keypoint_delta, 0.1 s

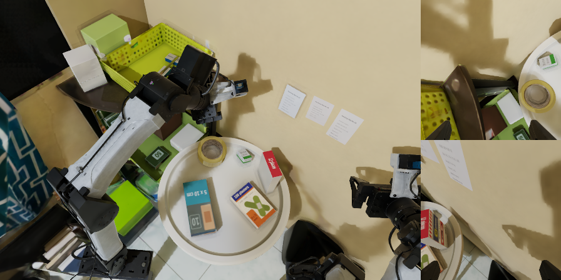R 397 566 244, 4 55 83, 100 0 -5, 95. L 19 530 468, 41 70 58, 20 56 -81, 76. Camera 960, 1 84 53, 100 -1 0

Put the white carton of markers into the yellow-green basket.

R500500500495500500504500500 L537522472452514509512502492
